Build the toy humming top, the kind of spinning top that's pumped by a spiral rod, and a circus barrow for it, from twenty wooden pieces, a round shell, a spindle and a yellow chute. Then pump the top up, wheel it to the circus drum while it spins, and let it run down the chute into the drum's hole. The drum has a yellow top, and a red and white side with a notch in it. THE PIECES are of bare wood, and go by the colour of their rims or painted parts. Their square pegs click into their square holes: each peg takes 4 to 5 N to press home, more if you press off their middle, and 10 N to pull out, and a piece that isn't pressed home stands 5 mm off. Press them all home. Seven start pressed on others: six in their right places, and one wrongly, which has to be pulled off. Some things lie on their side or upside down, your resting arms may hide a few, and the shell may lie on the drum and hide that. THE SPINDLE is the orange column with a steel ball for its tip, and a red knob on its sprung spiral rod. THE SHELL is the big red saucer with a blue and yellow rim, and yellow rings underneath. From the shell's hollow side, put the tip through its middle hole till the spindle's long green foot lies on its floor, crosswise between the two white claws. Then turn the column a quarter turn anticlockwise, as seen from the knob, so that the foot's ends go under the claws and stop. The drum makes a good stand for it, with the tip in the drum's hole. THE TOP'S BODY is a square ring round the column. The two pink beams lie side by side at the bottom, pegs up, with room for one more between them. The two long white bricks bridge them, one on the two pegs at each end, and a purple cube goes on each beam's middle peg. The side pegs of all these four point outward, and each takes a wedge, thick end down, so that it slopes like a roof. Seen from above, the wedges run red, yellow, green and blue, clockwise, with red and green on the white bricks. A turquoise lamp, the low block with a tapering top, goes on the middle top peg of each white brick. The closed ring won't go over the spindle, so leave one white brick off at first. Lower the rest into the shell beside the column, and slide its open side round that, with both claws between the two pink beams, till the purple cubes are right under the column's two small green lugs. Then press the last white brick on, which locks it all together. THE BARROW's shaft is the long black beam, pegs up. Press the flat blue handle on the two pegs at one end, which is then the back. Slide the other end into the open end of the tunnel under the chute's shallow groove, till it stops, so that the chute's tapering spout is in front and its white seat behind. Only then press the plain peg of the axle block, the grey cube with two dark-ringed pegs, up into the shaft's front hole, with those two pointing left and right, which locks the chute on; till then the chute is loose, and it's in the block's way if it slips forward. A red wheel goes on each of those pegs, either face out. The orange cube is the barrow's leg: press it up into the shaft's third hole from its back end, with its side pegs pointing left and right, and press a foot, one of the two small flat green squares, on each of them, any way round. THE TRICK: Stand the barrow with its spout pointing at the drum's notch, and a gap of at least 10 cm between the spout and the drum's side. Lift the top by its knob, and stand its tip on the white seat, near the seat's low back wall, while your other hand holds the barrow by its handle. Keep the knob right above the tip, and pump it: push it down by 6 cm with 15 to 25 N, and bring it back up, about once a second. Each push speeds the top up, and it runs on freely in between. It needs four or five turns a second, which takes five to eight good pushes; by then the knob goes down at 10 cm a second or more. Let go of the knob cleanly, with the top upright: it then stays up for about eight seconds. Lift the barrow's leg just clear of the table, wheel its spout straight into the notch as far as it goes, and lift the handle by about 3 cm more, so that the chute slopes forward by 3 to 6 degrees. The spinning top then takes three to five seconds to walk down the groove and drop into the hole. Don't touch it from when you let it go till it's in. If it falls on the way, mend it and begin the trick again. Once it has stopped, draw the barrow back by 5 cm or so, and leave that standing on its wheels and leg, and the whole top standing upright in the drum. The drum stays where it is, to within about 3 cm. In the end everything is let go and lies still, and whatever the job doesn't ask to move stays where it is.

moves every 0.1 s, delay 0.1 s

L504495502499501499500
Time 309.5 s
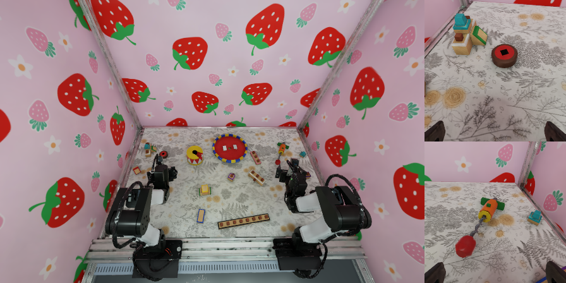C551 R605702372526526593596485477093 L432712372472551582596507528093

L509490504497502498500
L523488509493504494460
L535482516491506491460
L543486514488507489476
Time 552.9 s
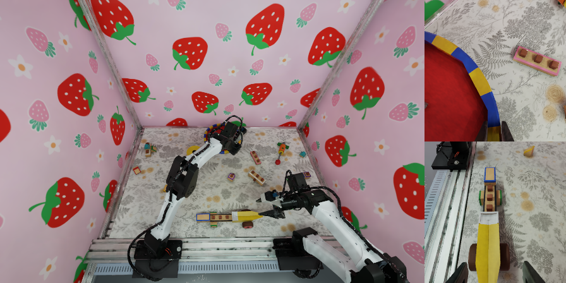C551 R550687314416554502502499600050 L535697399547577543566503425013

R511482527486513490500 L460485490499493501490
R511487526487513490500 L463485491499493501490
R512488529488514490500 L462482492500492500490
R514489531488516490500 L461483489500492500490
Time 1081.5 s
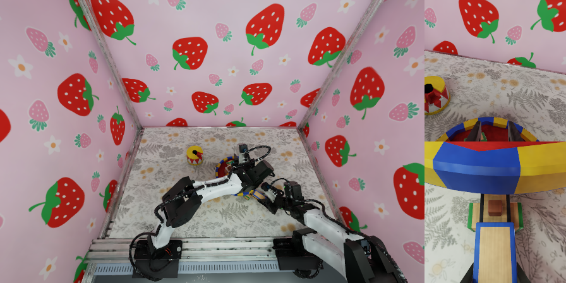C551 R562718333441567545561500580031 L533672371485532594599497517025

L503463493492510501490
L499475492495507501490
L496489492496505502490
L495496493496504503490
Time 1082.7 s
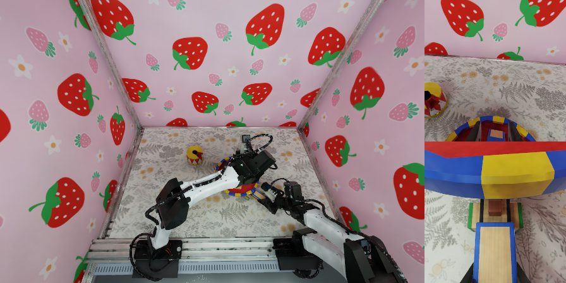C551 R562718333441567545561500580031 L533661369493538592600498508025

L501503501
hold
hold
hold
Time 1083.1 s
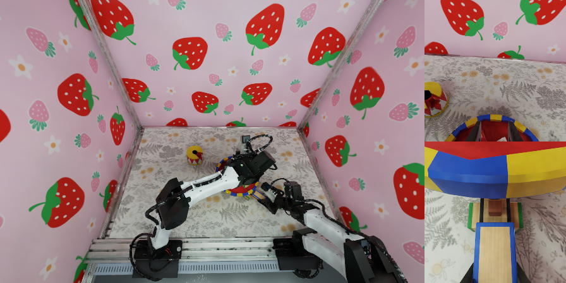C551 R562718333441567545561500580031 L533662369493538592600499508025

hold
hold
L498516498493496502490
L494531495486493504490
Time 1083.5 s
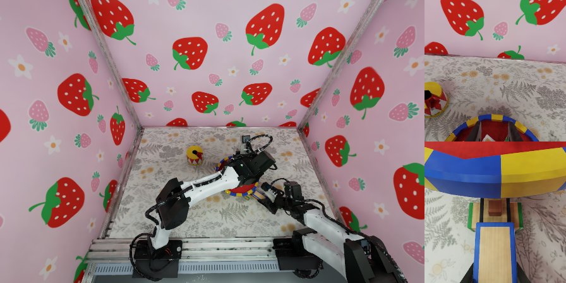C551 R562718333441567545561500580031 L533662369493539592600499508025

L495543497494491506490
L495553499505492509490
L493554499512493508490
L496560498513495507490
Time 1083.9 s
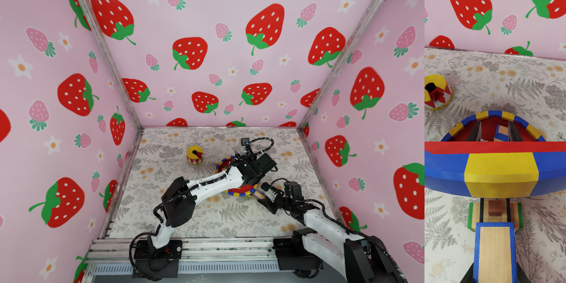C551 R562718333441567545561500580031 L530669370483533593598499519025

L502534498500503505490
L506508499487510504490
L508483495485513502490
L506455491491512498490
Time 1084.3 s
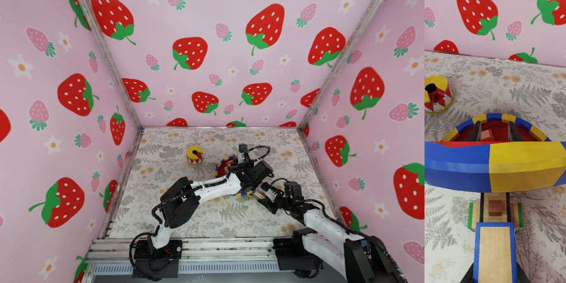C551 R562718333441567545561500580031 L531673370484532593599500517025

L501473492489504499490
L499499494484498501490
L499526498493495505490
L497553500503493510490
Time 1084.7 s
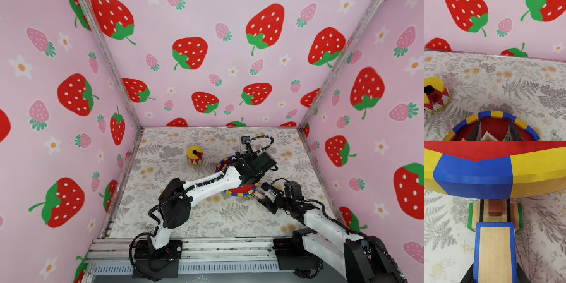C551 R562718333441567545561500580031 L533664369490541590599498512025

L493567499510494511490
L496571498511495509490
L501543498498503507490
L507514499485511507490
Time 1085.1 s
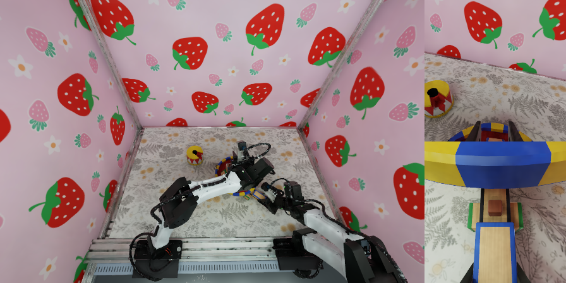C551 R562718333441567545561500580031 L529670370479524595597493523025

L509489494483515506490
L507460489489513500490
L502477491488505500490
L499501494484498502490
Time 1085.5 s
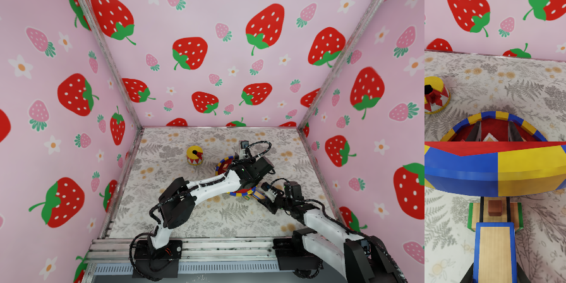C551 R562718333441567545561500580031 L532668369489537592599500512025

L498528498493495506490
L497553500503493510490
L493564498510494510490
L496570497511495509490
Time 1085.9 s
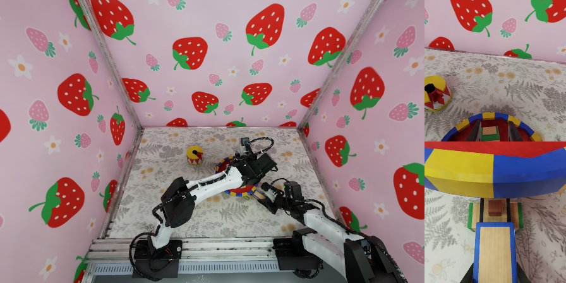C551 R562718333441567545561500580031 L531667370483532593598497519025

L501541498498503507490
L507512499485511506490
L509486495483514505490
L506457490490513500490
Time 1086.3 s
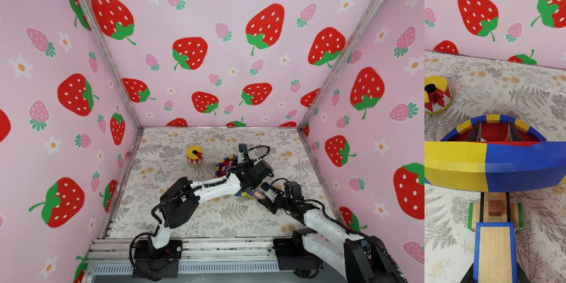C551 R562718333441567545561500580031 L531672370486534593599500515025

L502476492488505500490
L498502494484498502490
L499528498493495506490
L497552500503493510490
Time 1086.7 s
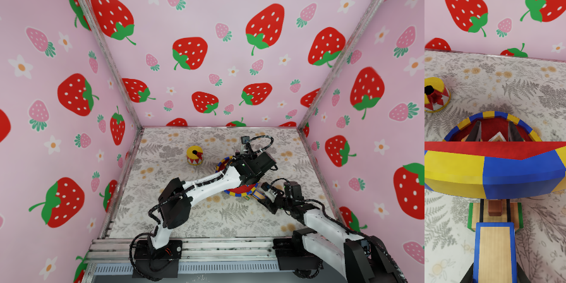C551 R562718333441567545561500580031 L533664369490541590599498512025

L493565498509493510490
L496572497511495509490
L501543498498503507490
L506513498485511507490
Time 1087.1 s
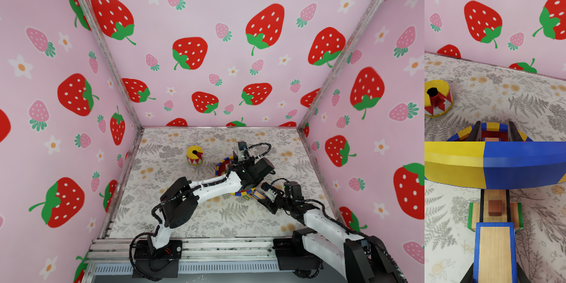C551 R562718333441567545561500580031 L529670370479524595597493523025

L508487494483515506490
L506458490490513500490
L501476492488505500490
L499501494483498502490
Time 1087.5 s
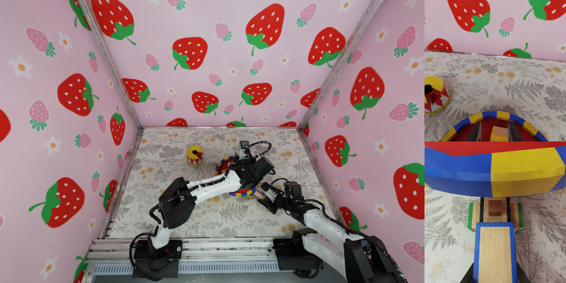C551 R562718333441567545561500580031 L532667369490538592599501511025

L499525498493495505490
L497552500503493510490
L493567498510494511490
L496572497511495509490
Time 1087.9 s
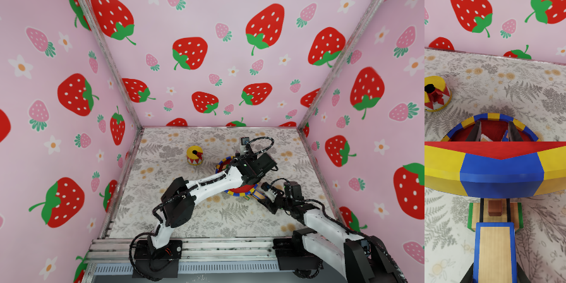C551 R562718333441567545561500580031 L531667370483532593598497520025

L501543498498503507490
L506513499485511507490
L508487495483515506490
L506458490490513500490
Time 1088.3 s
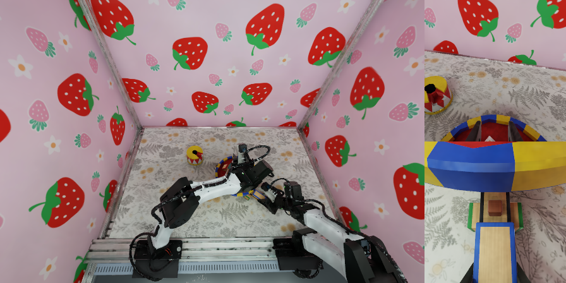C551 R562718333441567545561500580031 L531672370486534593599500515025

L501475492488505500490
L499501494483498502490
L499528498493495506490
L497556499502493511490
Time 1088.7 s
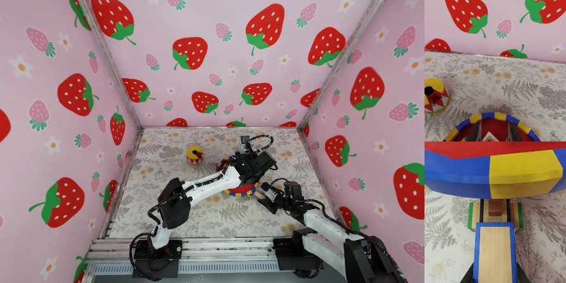C551 R562718333441567545561500580031 L533663369490541591599498512025

L493569498509493511490
L496575497510495510490
L502545497497504508490
L506515498484512507490
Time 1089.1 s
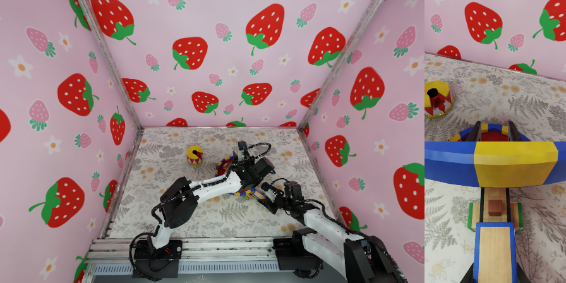C551 R562718333441567545561500580031 L529669371479525595597493523025

L511488497482515506490
L512458496489513500490
L508460497495508498490
L502473496498505498490
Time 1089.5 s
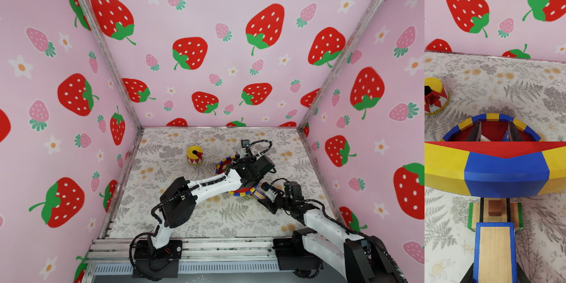C551 R562718333441567545561500580031 L534666370491537593599499511025

L499486496499503500490
L499492497
L499493498
L498492498
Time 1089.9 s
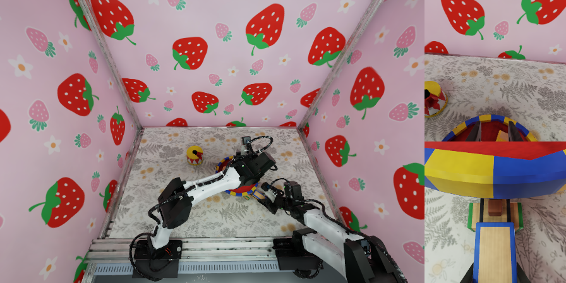C551 R562718333441567545561500580031 L534664370492538592600499509025

L498492498
L499492498
L499494499
L501497500
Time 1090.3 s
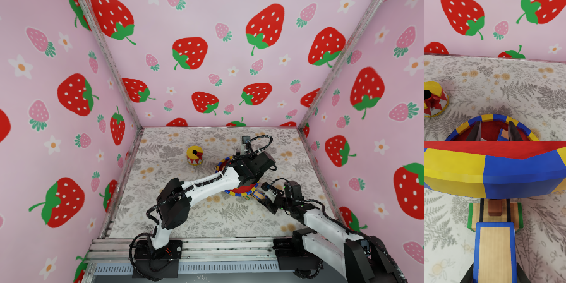C551 R562718333441567545561500580031 L533663369493538592600499508025

hold
hold
hold
hold
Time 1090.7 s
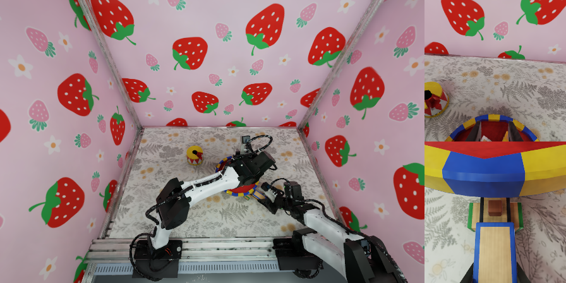C551 R562718333441567545561500580031 L533662369493538592600499508025

hold
hold
hold
hold
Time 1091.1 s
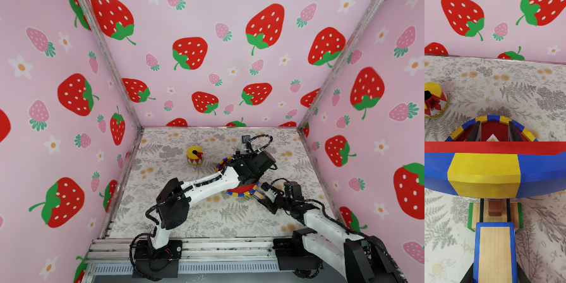C551 R562718333441567545561500580031 L533662369493538592600499508025

hold
hold
hold
hold
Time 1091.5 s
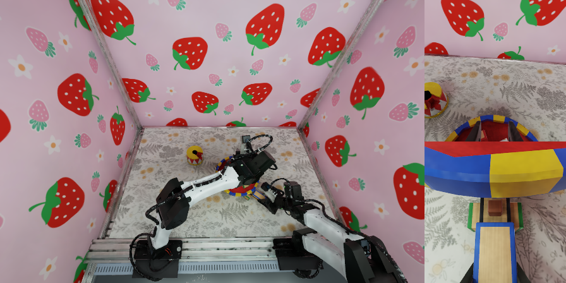C551 R562718333441567545561500580031 L533662369493538592600499508025

hold
hold
hold
hold
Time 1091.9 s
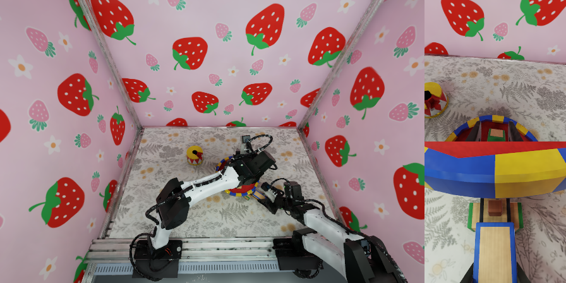C551 R562718333441567545561500580031 L533662369493538592600499508025

hold
hold
hold
hold
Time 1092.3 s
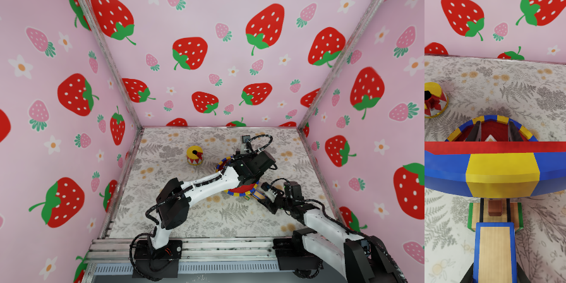C551 R562718333441567545561500580031 L533662369493538592600499508025

hold
hold
hold
hold
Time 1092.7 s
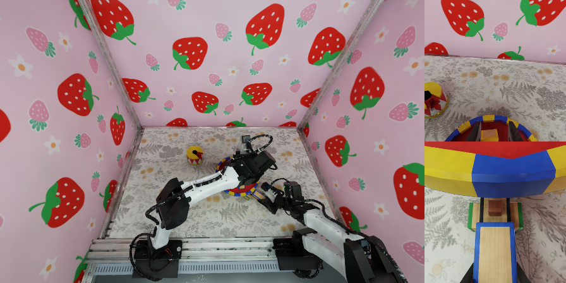C551 R562718333441567545561500580031 L533662369493538592600499508025

hold
hold
hold
hold
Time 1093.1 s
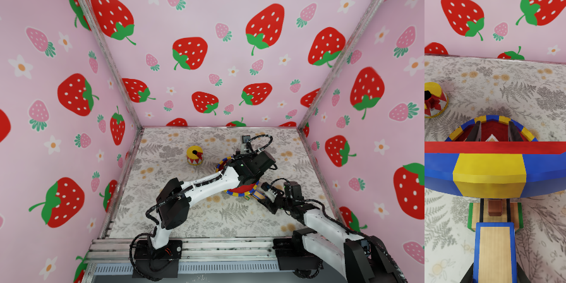C551 R562718333441567545561500580031 L533662369493538592600499508025

hold
hold
hold
hold
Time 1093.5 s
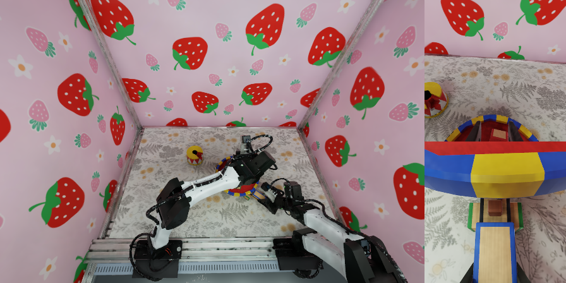C551 R562718333441567545561500580031 L533662369493538592600499508025

hold
hold
hold
hold
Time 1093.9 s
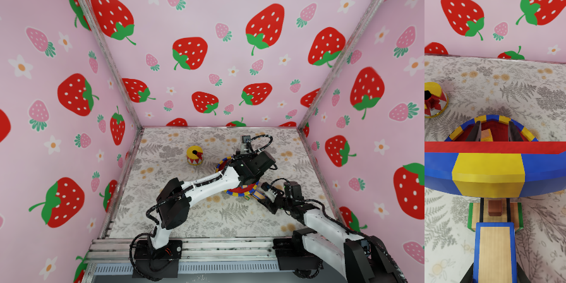C551 R562718333441567545561500580031 L533662369493538592600499508025

hold
hold
hold
hold
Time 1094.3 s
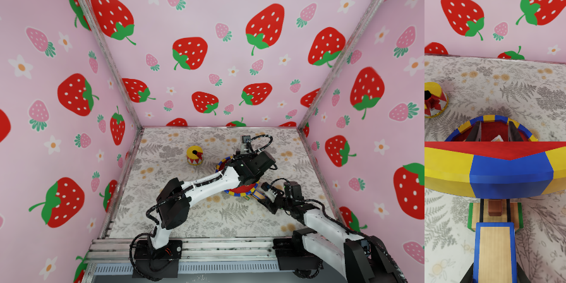C551 R562718333441567545561500580031 L533662369493538592600499508025

hold
hold
hold
hold
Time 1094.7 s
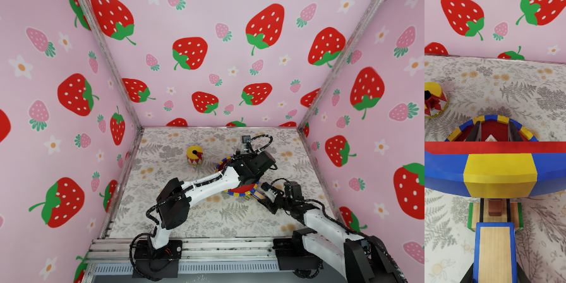C551 R562718333441567545561500580031 L533662369493538592600499508025

hold
L496514496493496502490
L493529492486492505490
L492542495494490507490
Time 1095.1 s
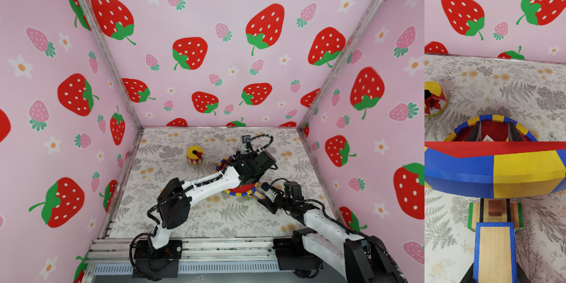C551 R562718333441567545561500580031 L534663370491540591599498511025

L490553498503491510490
L486557498510494510490
L489563498510497510490
L491538496495504508490
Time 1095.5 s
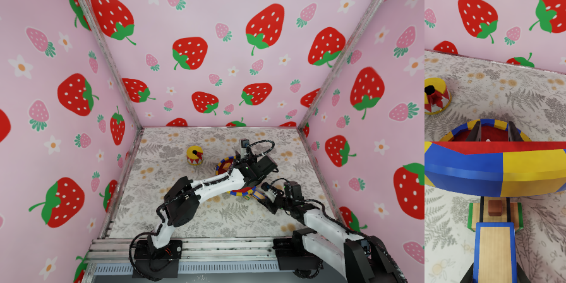C551 R562718333441567545561500580031 L531668371479525594597493523025

L495513496482510506490
L500488491480515506490
L502458487488514502490
L498477488486506502490
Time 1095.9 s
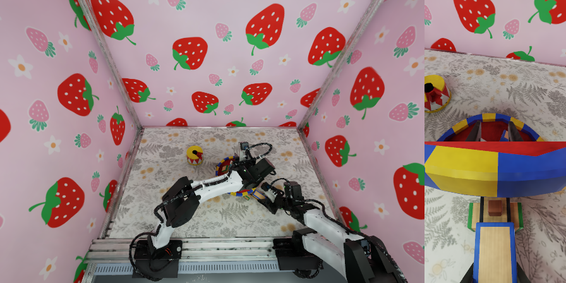C551 R562718333441567545561500580031 L532670370485534593599499516025

L496503489482499504490
L496533495491496507490
L495559498500495512490
L489571498506496513490
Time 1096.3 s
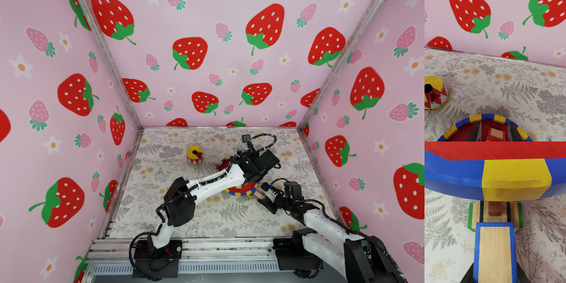C551 R562718333441567545561500580031 L533664370484535592598495519025

L490578498506499513490
L495573496499503514490
L498545495485509513490
L500518495474514510490
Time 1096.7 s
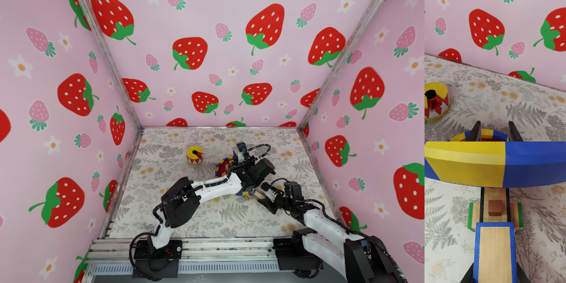C551 R562718333441567545561500580031 L530669371478521595596490524025

L502490490477516508490
L502462486486515504490
L498483486485507504490
L495508488481499505490
